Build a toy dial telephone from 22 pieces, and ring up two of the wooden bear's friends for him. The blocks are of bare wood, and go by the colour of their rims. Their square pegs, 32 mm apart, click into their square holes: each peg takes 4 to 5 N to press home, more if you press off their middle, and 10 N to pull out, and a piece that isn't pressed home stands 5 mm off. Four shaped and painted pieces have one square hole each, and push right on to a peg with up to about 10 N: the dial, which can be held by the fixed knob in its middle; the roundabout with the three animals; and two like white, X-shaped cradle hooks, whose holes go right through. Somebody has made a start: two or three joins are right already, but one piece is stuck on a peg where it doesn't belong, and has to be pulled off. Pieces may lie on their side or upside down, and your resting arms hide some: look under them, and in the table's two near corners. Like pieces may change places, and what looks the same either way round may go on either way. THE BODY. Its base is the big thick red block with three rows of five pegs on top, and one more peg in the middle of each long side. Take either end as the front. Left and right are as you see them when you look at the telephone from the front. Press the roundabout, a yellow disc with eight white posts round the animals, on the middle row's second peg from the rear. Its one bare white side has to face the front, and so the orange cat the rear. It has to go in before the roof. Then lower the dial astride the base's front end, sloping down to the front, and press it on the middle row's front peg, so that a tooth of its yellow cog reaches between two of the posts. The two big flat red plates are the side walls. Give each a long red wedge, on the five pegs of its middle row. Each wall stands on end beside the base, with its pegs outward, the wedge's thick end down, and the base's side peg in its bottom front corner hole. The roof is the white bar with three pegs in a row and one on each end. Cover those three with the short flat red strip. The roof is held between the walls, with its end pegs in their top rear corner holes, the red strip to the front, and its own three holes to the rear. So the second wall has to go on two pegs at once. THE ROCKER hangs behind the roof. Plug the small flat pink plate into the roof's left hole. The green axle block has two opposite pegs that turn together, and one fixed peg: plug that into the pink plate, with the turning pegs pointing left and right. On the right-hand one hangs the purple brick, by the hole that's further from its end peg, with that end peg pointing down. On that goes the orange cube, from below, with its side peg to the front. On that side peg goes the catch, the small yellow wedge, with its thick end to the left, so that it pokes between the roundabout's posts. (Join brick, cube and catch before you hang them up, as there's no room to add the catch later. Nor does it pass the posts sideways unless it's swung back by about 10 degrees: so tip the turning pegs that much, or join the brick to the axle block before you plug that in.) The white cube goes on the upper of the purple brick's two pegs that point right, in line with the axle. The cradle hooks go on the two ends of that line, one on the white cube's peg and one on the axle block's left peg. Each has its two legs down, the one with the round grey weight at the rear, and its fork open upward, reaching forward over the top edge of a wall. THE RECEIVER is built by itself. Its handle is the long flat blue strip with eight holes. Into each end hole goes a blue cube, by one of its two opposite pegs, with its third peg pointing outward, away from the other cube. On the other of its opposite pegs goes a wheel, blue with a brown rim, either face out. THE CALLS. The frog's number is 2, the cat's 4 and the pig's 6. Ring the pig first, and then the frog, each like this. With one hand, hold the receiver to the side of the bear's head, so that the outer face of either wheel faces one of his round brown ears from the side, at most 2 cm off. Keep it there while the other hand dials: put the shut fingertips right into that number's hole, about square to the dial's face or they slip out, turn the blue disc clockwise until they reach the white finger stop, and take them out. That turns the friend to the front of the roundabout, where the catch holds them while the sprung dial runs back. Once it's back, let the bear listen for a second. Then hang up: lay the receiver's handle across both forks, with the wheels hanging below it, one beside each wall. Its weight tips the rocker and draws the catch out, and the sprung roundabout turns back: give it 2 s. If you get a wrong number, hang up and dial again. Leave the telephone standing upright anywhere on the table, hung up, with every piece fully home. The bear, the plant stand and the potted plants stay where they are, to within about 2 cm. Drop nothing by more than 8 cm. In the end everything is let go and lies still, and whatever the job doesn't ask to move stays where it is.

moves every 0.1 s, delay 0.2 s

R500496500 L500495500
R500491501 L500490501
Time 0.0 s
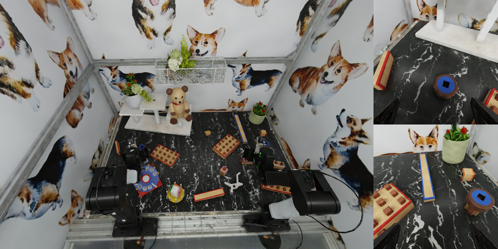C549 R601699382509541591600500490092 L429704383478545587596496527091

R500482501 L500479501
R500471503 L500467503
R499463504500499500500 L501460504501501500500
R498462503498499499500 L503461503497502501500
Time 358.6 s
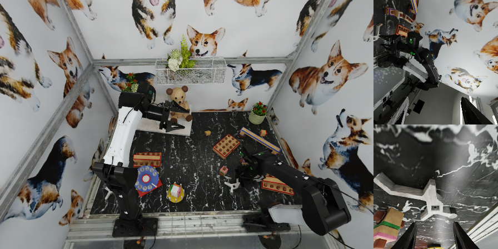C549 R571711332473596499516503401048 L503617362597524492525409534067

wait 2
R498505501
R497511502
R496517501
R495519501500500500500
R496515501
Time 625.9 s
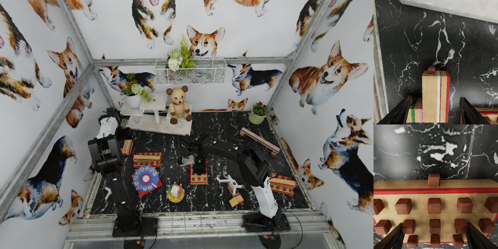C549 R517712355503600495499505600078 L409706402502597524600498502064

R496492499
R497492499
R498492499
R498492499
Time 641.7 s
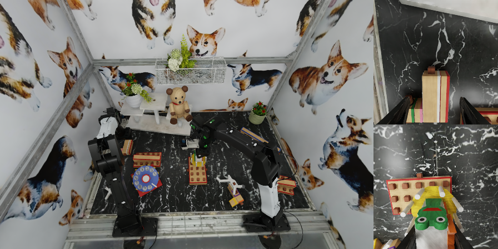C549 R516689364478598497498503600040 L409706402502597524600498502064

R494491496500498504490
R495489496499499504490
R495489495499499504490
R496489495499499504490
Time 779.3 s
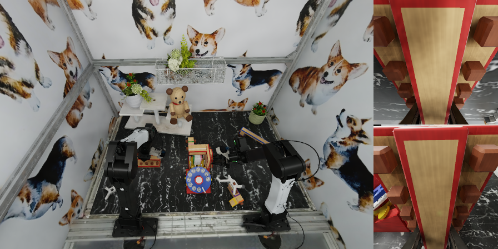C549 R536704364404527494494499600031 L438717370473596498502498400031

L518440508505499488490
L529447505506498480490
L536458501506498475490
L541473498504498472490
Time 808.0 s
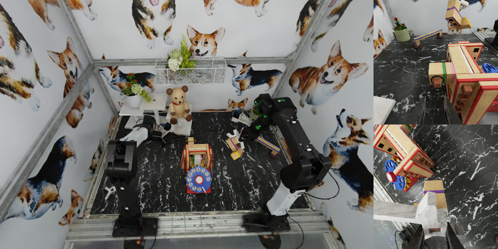C549 R567658369455589502556527578026 L493681381596527503502503400023

R479488519512480524490 L500510496496500500500
R479487520513481525490 L500509496496500500500
R479487524515482525490 L500509496496500500500
R480488527517483526490 L500509496496500499500
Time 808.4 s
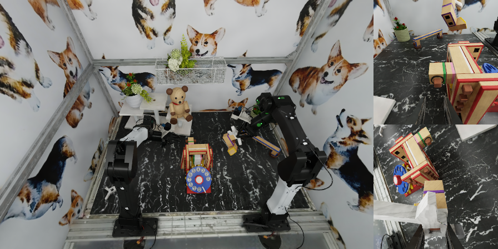C549 R564657374440580500536527589026 L493681381596527503502503400023

R481490530519485526490 L500509496496500500500
R481491532521486526490 L500509495496501500500
R480494535522488526490 L500509495496501500500
R480499536522489526490 L500509496496500500500
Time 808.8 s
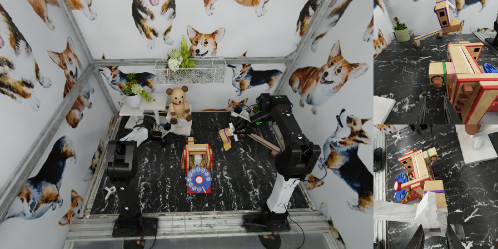C549 R561657379428569498519522596026 L493682381596527503502503400023

R477509536521489526490 L500508497496500499500
R475517536520490525490 L500508497496500499500
R480512528516493520490 L500508497496500499500
R477514523514494517490 L500508496496500500500
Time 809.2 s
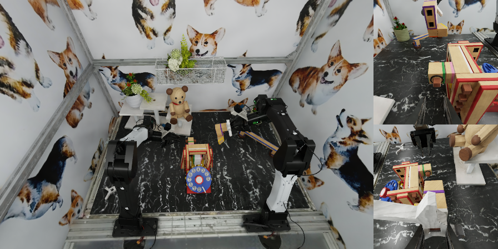C549 R557660389415553502505504600026 L493682381596527502502502400023

R473515520513494516490 L500508496496500500500
R475510514510495514490 L500508496496501499500
R473515511508495514490 L500509496496501500500
R472518510507495514490 L500508496496500500500
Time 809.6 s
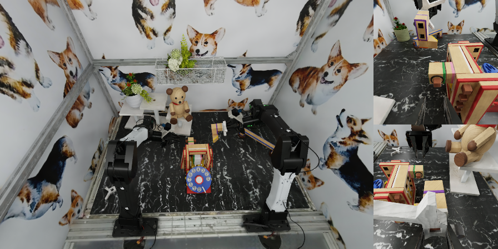C549 R553668394410544504501492600026 L493682381596527503502502400023

R470523505507494514490 L500508497496500499500
R469520503507494513490 L500508497497500499500
R475513502506495512490 L500508497497500499500
R479508501505495512490 L500508496496500500500
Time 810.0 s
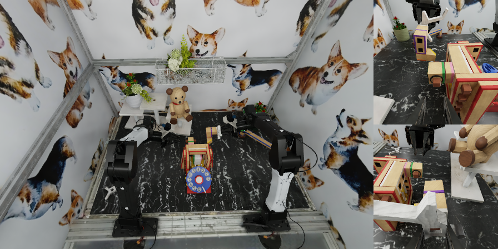C549 R548676395408539503498488599026 L493682381596527502502502400023

R481504500505495511490 L500508496496500500500
R482504498504495510490 L500508496496501500500
R484501497503495509490 L500508496496501500500
R486498495502496508490 L500508496496500499500
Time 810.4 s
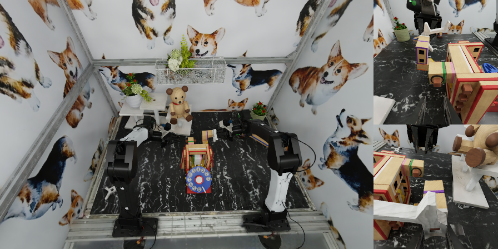C549 R542683394406534503497483599026 L493682381596527503502503400023

R488495495501496508490 L500507498497500499500
R488494492501496507490 L500507498497500499500
R487491492502496507490 L500507497496500499500
R489488493502496507490 L500508497496500500500
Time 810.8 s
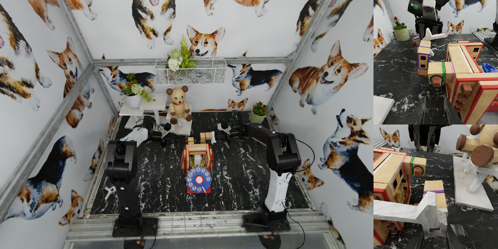C549 R540686392405532502496483598026 L493682381596527502502502400023

R489485493503496507490 L500508497496500500500
R489482493504496507490 L500508496496501500500
R490482493504496507490 L500508496496501500500
R491481494504496506490 L500507497496500499500
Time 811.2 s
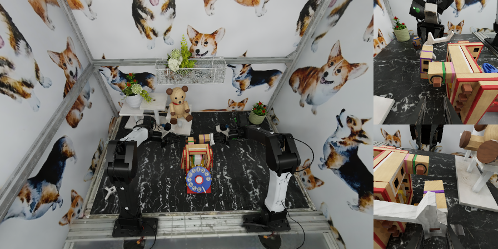C549 R538688391405532501496485599026 L493682381596527502502502400023

R493480496504496506490 L500507498497500499500
R494480497504496506490 L500507498
R494480497504496506490 L500507497497500499500
R494480497504496506490 L500507497497500499500
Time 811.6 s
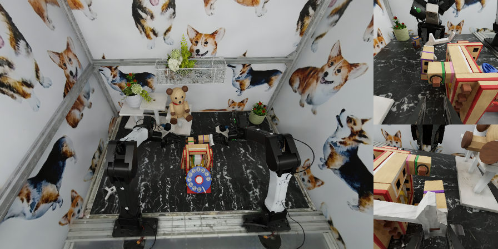C549 R538689390405531501496484599026 L493682381596527502502502400023

R494480497504496506490 L500508497496500500500
R494480497503496506490 L500508496496501500500
R495482497503497505490 L500508496496501500500
R496486498503498504490 L500507496496500499500
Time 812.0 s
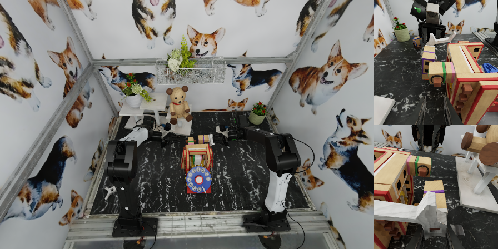C549 R537688390405531501496484599026 L493682381596527503502503400023

R497490500502498503490 L500507498497500499500
R497493500501498503490 L500507498497500499500
R497495499 L500507497497500499500
R497495499 L500507497496500500500
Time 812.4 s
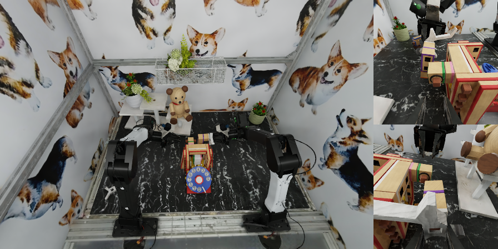C549 R537685389404528500495482598026 L493682381596527502502502400023

R498495500 L500508496496500500500
R498496500 L500508496496501500500
R498496500 L500508496496501500500
R498496500 L500507496496500500500
R498496500 L500507498497500499500
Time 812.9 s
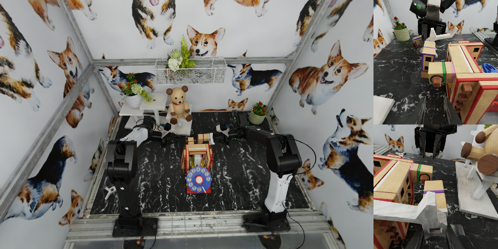C549 R537685389404528500495482598026 L493682381596527502502502400023

R498496500 L500507498497500499500
R498496500 L500507498497500499500
R498497501 L500507497496500500500
R498498501 L500507497496500500500
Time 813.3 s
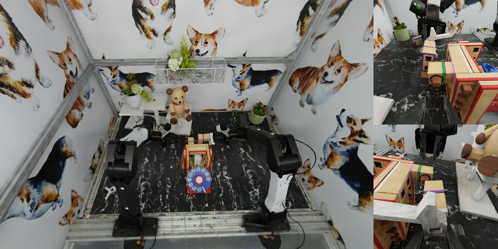C549 R537684389404527499494482598026 L493682381596527502502502400023

R499498502 L500507497496500499500
R499498502 L500508497496500499500
R499498502 L500507497496500500500
R499498502 L506510497497500500500
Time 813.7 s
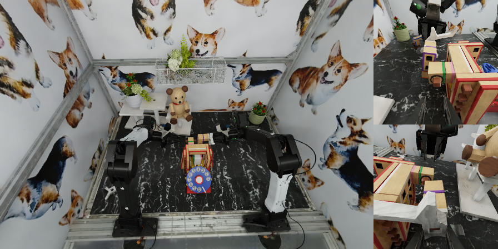C549 R536684389404526499494482598026 L493682381596527503502502400023

R499498502 L512513498497500500500
R499498502 L517515498
R499498502 L516513499
R499498502 L511510502
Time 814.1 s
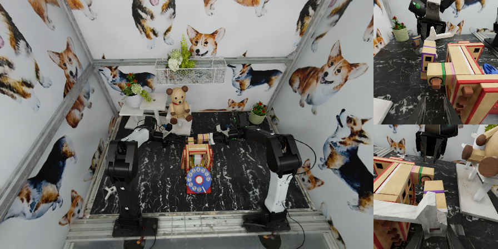C549 R536684389404526499494482598026 L496683381596527501501501400023

R499498502 L508508503499497502500
R500499502 L507508503499497502500
L507509502499497502500
L507507501500497501500
